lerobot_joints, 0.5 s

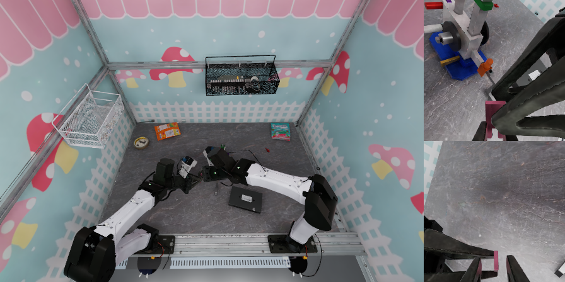R joints 55 96 75 -25 -6 41, 255 85 164, 30 62 -72, 37 -78 -51, 26. L joints -21 61 32 -10 37 -1, 241 105 142, 36 -78 -51, -71 -58 40, 16. Camera -125 46 876, 63 -1 -78, -1 -100 0
{"right_j1.pos": 54.6, "right_j2.pos": 96.4, "right_j3.pos": 74.8, "right_j4.pos": -24.8, "right_j5.pos": -6.2, "right_j6.pos": 40.9, "right_grip.pos": 28, "left_j1.pos": -21.1, "left_j2.pos": 61.1, "left_j3.pos": 31.9, "left_j4.pos": -10.3, "left_j5.pos": 37.1, "left_j6.pos": -1.0, "left_grip.pos": 17}

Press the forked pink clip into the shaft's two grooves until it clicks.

{"right_j1.pos": 54.6, "right_j2.pos": 96.4, "right_j3.pos": 74.8, "right_j4.pos": -24.7, "right_j5.pos": -6.0, "right_j6.pos": 41.0, "right_grip.pos": 0, "left_j1.pos": -21.1, "left_j2.pos": 61.0, "left_j3.pos": 31.9, "left_j4.pos": -10.3, "left_j5.pos": 37.1, "left_j6.pos": -1.0, "left_grip.pos": 0}
